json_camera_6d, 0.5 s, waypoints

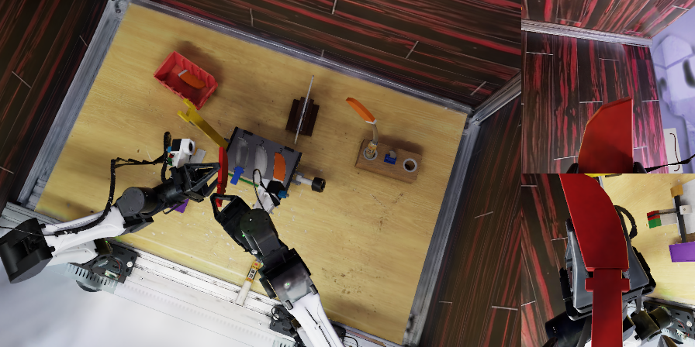R -82 68 1096, -59 -47 65, 39 54 75, 60. L -94 -7 1145, 88 -41 -25, -38 -25 -89, 32. Camera 1469, 0 -21 -98
{"right": {"position": [-0.082, 0.068, 1.096], "rotation": [0.707, -0.693, 0.137, 0.388, 0.542, 0.745], "gripper": 0.060}, "left": {"position": [-0.094, -0.007, 1.145], "rotation": [-0.305, -0.875, 0.375, -0.376, -0.251, -0.892], "gripper": 0.032}}

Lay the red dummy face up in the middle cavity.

{"right": {"position": [-0.091, 0.060, 1.104], "rotation": [0.721, -0.678, 0.145, 0.368, 0.551, 0.749], "gripper": 0.061}, "left": {"position": [-0.094, -0.007, 1.145], "rotation": [-0.305, -0.875, 0.375, -0.376, -0.251, -0.892], "gripper": 0.000}}
